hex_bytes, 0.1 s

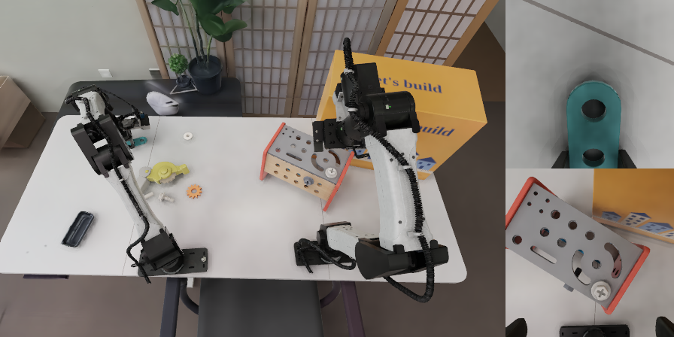R 201 562 408, -1 91 42, 100 -1 5, 94. L -457 848 612, 18 98 7, 37 0 -93, 34. Camera 862, -1 86 51, 100 1 0

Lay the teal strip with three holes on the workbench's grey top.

8008008008008008000008218107A97F38027FEFFF
